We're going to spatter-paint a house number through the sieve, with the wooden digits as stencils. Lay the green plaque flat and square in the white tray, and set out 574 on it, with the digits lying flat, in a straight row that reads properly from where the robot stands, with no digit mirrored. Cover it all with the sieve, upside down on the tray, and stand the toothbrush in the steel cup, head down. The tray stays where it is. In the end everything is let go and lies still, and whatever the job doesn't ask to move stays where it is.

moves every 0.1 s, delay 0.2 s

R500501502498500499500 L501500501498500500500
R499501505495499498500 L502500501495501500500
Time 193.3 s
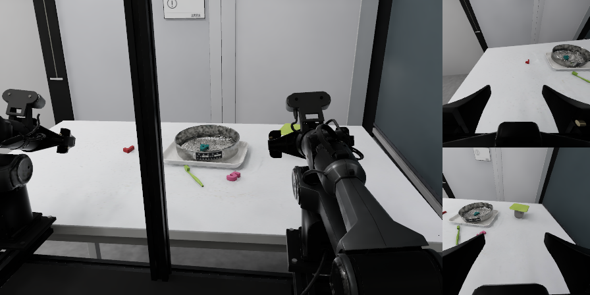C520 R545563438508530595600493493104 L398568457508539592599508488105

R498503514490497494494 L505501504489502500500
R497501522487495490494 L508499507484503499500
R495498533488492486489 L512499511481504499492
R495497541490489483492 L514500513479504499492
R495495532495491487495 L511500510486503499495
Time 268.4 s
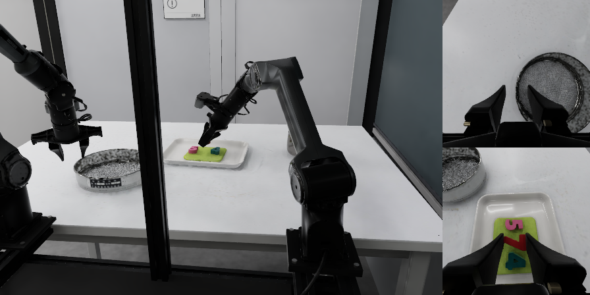C520 R484593517442581512522500598036 L401587476486589543595500532043

R499508499
R499507499
R499507499
R499506499
R500504499
R501502500
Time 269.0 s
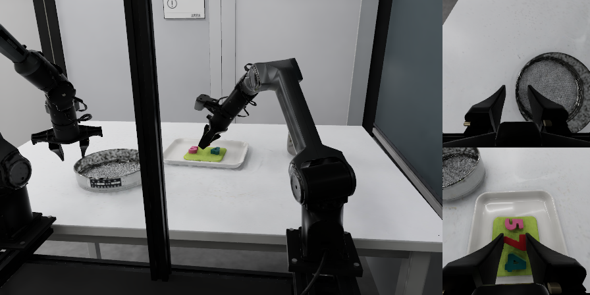C520 R484595517443581512521500598036 L401587476486589543595500532043

hold
hold
hold
hold
hold
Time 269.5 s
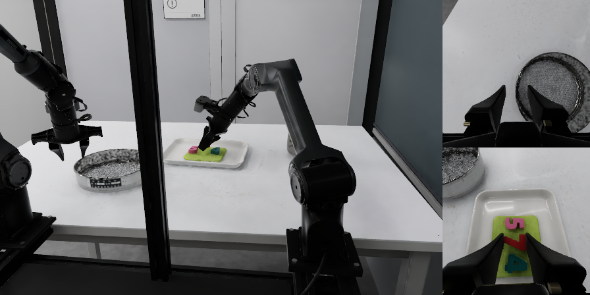C520 R484596517443582512521500598036 L401587476486589543595500532043

R500500500
R500501500
R499503500
R498505500500501500490
R498508500
R498510499
R498509498 L500503500
R498507498 L500506501
R498504498 L499515500
R497502498 L499524500
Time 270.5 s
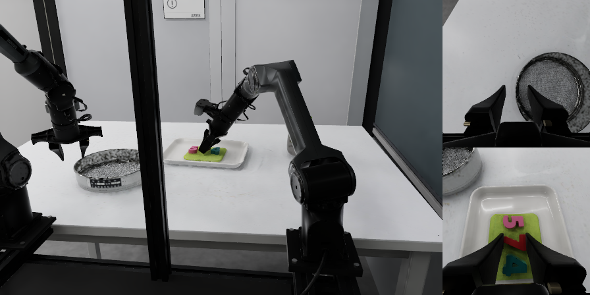C520 R484599518444582513521499598036 L400587476485589543595501532043

R497501498 L501529498
R497501498 L502531497
R497501498499501501514 L503524497
R498500499500501501513 L503518497
R500493499500500501511 L503511497
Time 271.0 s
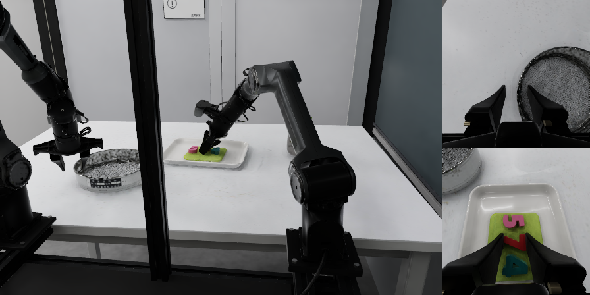C520 R484599517444582512521500598037 L400597476484588544595502532043

R502484499 L502507496
R499471494504502499500 L502505496
R496460489508503498500 L501504495
R490460481514505495509 L500504495498499499460
R484466476520505493509 L500504495498499499460
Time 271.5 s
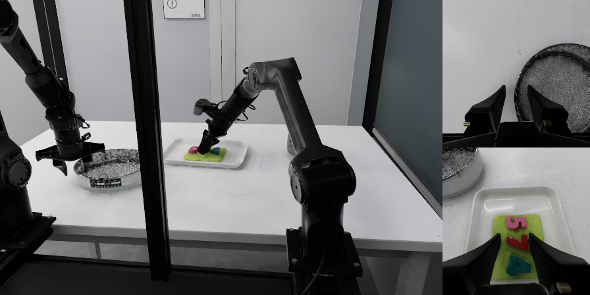C520 R484596515444582514522499598048 L401598477485588545595500531043

R483474473523505491509 L500498497499499499471
R483476473524504490505 L499491499499499500491
R487476476525503491507 L501478503500501500494
R489475477525502491505 L504467507501502501494
R492476479525501491507 L511461519502504501494
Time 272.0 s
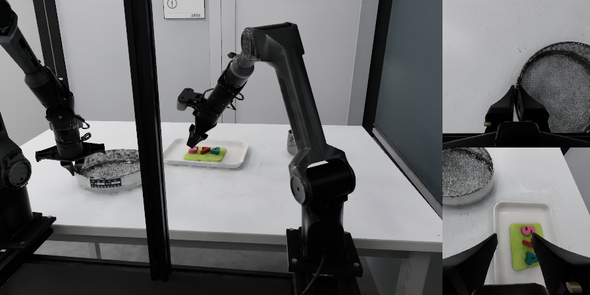C520 R477585504454581537526472593061 L401598476485589543595501531007

R492477480524501492505 L518461529503506501494
R496481487518501495500 L516470526504505500494
R496481488517501495505 L519472528504506499494
R497480487519500494505 L520473530503507500494
R497482489516500495500 L518477526502506500494
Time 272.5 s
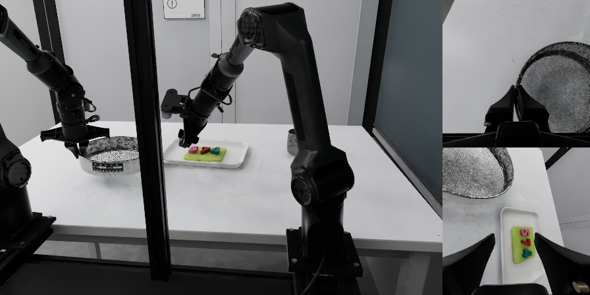C520 R474578494464571561520442579070 L404587482485589544597505524007

R496481489518499495505 L521476528501507500494
R496480488519499495505 L523475530501507499494
R496482490517499496500 L520478526501506499494
R496481489518499496500 L523477528501507498494
R496479488520499495500 L526476530499508498494
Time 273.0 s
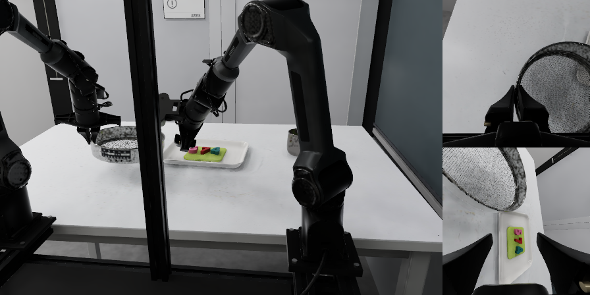C520 R472574488468558575514425565077 L411581492488589544599507514007

R497481490517499495500 L522478526500507498494
R496479489518499495500 L526477526499509496494
R497478488520499495500 L529478527499511495494
R499481490517499496500 L524480523499509495494
R499480490518500495500 L526480524499510494494
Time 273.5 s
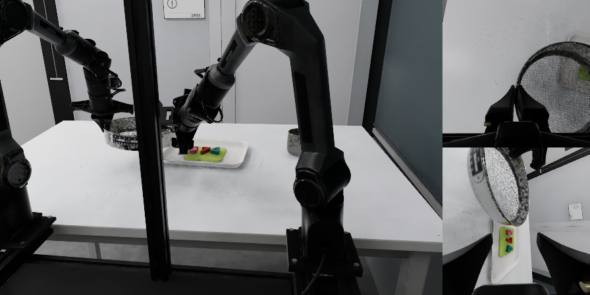C520 R471569483470545584507413549077 L419576501492591541600507503007

R499479489520500495500 L527480525499511494494
R499481491516500496500 L520482521500509494494
R500483491516500496500 L520482519500509494494
R500486492515501495500 L519483518500508493494
R501488491514501495500 L519483518501508493494
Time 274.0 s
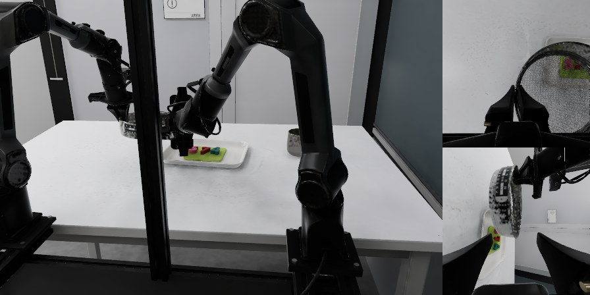C520 R470563478472525593499403526077 L429573509504593536599502486007

R501491494511501497500 L517483517501508493494
R501494496507500498500 L515483515502507494494
R500495498505500499500 L512484513502506494494
R499496498504500499500 L511484511502504495494
R499497498504500499500 L510484510502504495494
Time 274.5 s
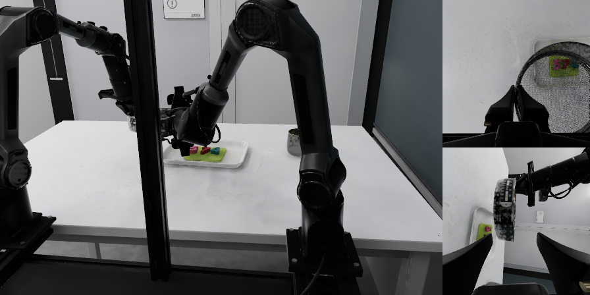C520 R471560475474515595494401514077 L435572513512594532597496475007

R500498499503500499500 L508485509502502495494
L508485509503502495494
L508484509503503495494
L507484509503502495494
L505485508503501496494
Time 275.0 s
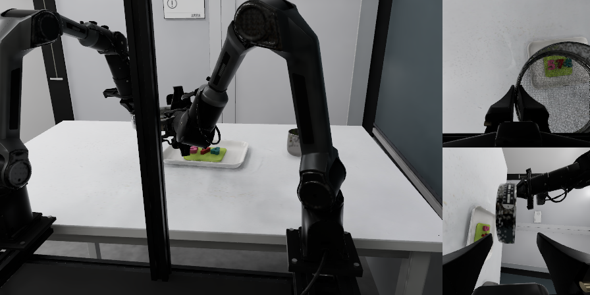C520 R471559475474512596493401511077 L438571515516594531595493469007

L503485506503500496494
L502486506503499496494
L502486505503499497494
L502486505503499497494
L501487504502499497494
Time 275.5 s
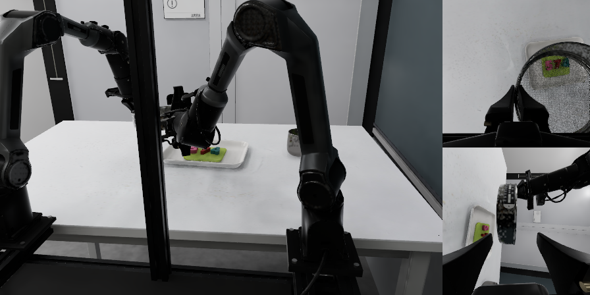C520 R471559475474511596493401510077 L439571516519593530594492467007

L501490503502499498494
L500493501
L500495500
L500497500
hold
